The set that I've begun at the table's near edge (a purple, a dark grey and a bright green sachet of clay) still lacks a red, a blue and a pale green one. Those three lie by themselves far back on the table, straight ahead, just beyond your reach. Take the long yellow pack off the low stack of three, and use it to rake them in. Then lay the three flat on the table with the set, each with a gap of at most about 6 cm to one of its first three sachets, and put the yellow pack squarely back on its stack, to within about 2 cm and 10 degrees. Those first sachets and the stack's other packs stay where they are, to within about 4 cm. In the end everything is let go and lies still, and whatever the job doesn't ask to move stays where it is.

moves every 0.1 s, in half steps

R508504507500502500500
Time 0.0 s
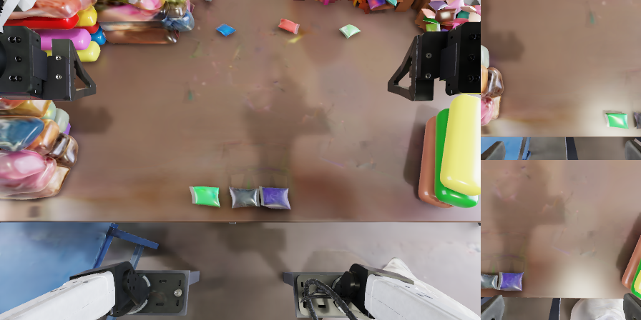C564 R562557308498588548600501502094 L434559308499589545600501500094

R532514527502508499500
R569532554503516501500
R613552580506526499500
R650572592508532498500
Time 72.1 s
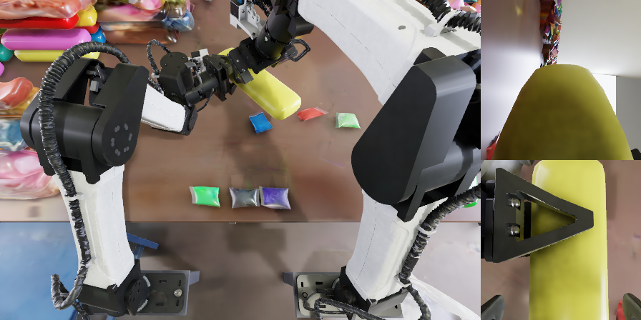C564 R505596354472591530578504562094 L501603370578502562495401509036

R498516514517502503500
R494496520522502505500
R499500516520502504500
R501502513517502503500
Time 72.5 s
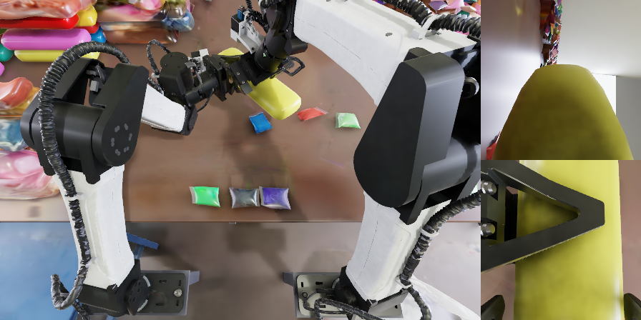C564 R505603355471590531578504562094 L501603370578502562495401509036

R501496511515502504500
R501488511514502502500
R500484509514502502500
R502486508514502502500
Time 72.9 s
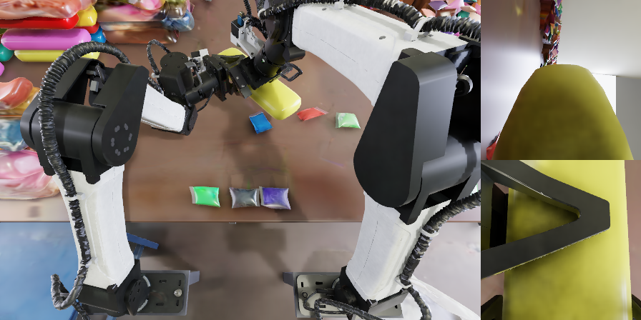C564 R504605355471590533578503562094 L501603370578502562495401509036

R503492503512502501500
R503492503512502501500
R502486505512502501500
R502484505512502501500
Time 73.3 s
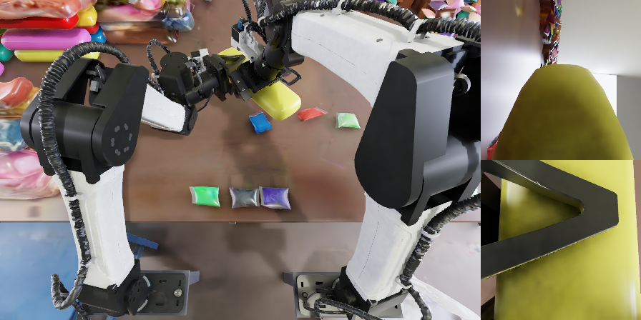C564 R504607355470589533578503562094 L501603370578502562496400509036

R502484505510502502500
R503484503509502500500
R503484501509502500500
R504484500509502500500
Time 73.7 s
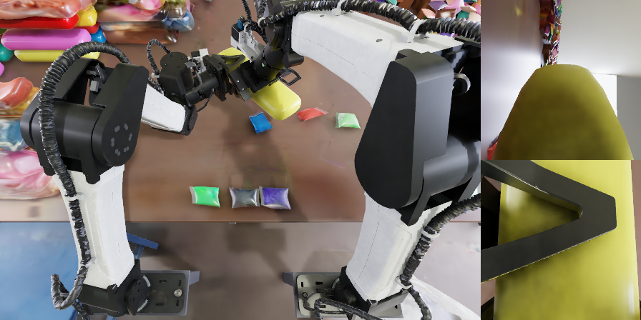C564 R504607356470589534578502562094 L501603370578502562496400509036

R504486500509502500500
R504486500506502499460
R503488503504502500460
R502490504504500500460
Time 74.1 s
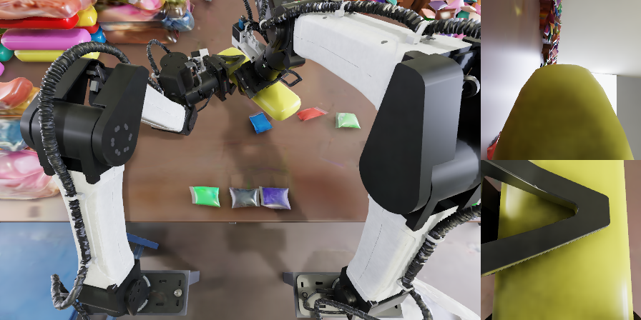C564 R505607356471588536579501562069 L501603370578502562496400508036

R498490501503500501460
R498492501503500501460
R498492501503500501460
R498492501
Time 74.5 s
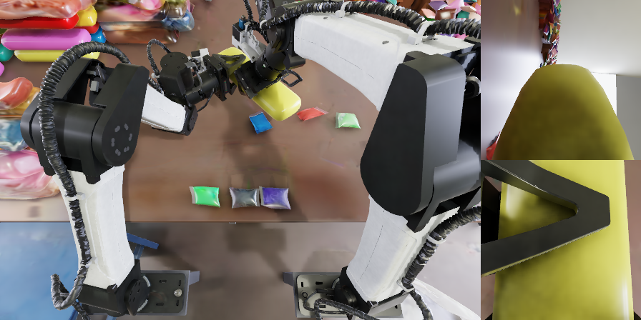C564 R505606356471588537579500562069 L501602370578502562496400508036

R498494501
R498494501
R498494501
R498494501
R498494501
R498496501
R498496501
R498496501
R496496502 L501504502
R496498502 L500504500
R498496501 L501504502
R498496501 L500504500
R496498502 L500504500
R498498501 L500504500
R499498503 L498504501
R499498503 L499504503
L500504500
L500504500
L500504500
L498504501
L500504500
L500504500
L500504500
L498504501
L500504500498500501540
L500504500498500501540
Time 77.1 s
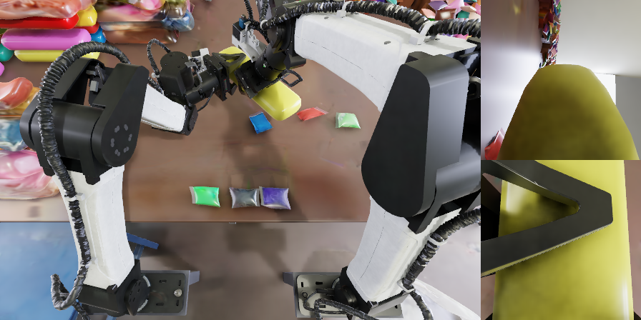C564 R505606356471588537579500562069 L501602370578502562495400509041

L500504500498500501540
L500494500505500502521
L500490500510500502516
L502490499510502502507
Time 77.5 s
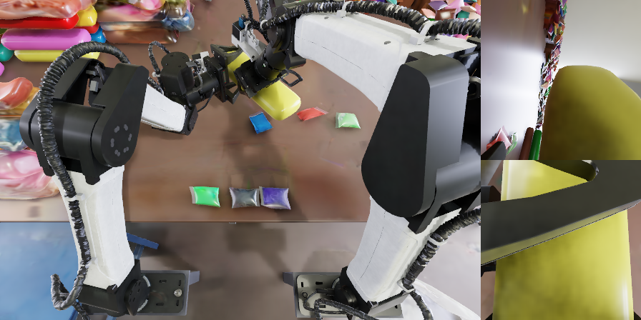C564 R505606356470588537579501562069 L501604370578504562494401514093

L500490500510502502500
L502490499510502502500
L502490499510502502500
L484488485510502502500
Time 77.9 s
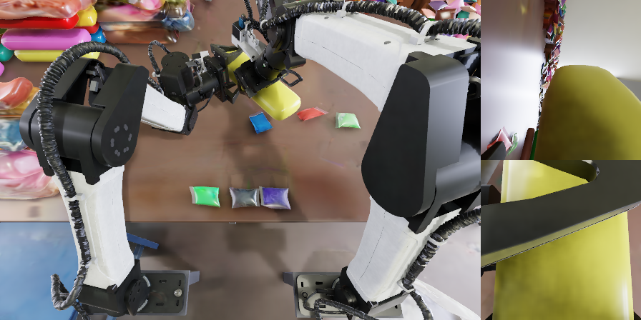C564 R505606356470588537579501562069 L501603370578504562495401512093

L463488473507502501500
R516498497500504500490 L442490454
R530498493500508500490 L426494444
R541498488500510500490 L425498437
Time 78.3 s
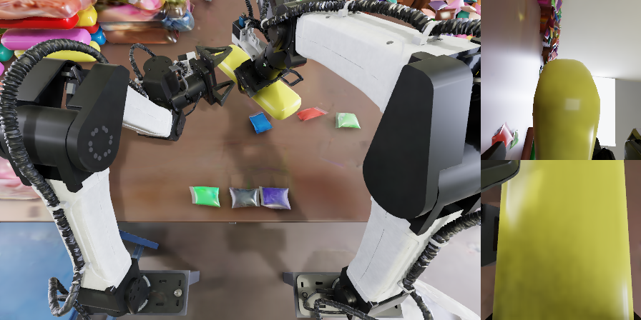C564 R505604355470587538579500562069 L491601365576502565495401510093

R540502486499510498490 L453502449500506500500
R560510482497516499490 L460498446501508506500
R577516476497520499490 L460492441499510512500
R595518468497524497490 L448490434497512517500
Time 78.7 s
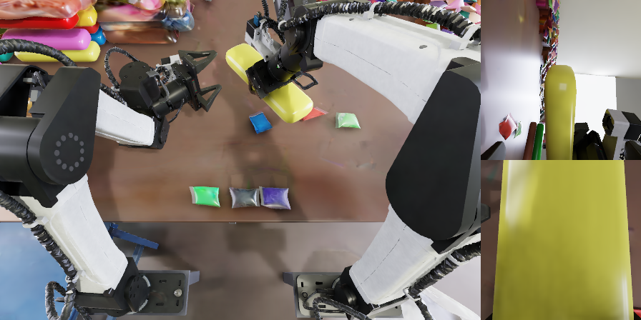C564 R513603353472587540583500556069 L483597358576502565498400506093

R576514479497520499490 L457500449494510516500
R573508482501520497490 L470516454488510521500
R575510481501520497490 L482530451480512524500
R590516470499524498490 L480530446477512530500
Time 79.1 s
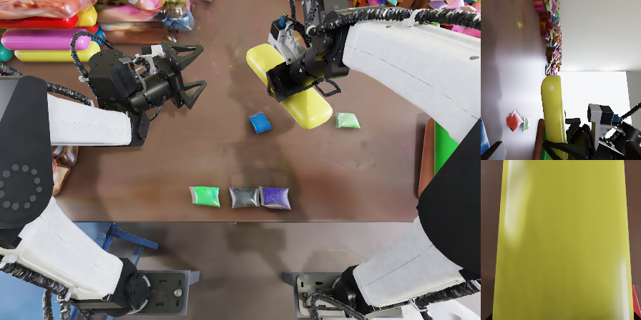C564 R525602350475586544587500549069 L477590354576508564509400501093

R575518477497520497490 L483532453478510523500
R576516479498522496490 L479536455476510524500
R575516477499520498490 L481538454474510525500
R588520466497524497490 L476526452476510529500
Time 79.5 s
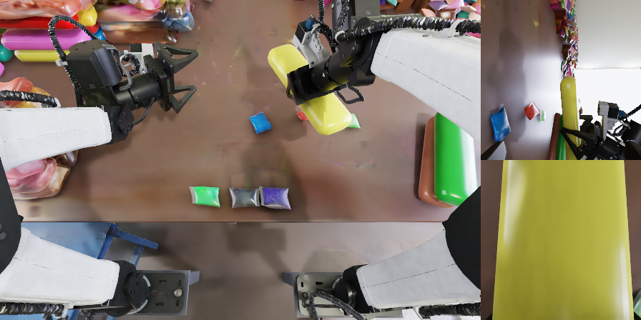C564 R536601347480586547592500540069 L473590349575521563523403505093

R574520475497520497490 L481514463481510522500
R573516478497520499490 L480510461484510523500
R573518473497520499490 L480516456480510524500
R585522465497522499490 L473514451478508528500
